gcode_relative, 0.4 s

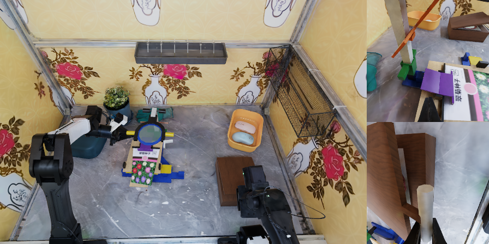R 138 -296 119, 32 0 -95, -95 0 -32, 14. L 438 151 134, 9 -92 -37, -99 -11 3, 0. Camera -133 -62 902, 64 -2 -76, -2 -100 1

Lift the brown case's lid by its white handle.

T1 G91 G1 X35.3 Y0.5 Z63.4 A-0.3 B-11.0 C0.1 S7.4
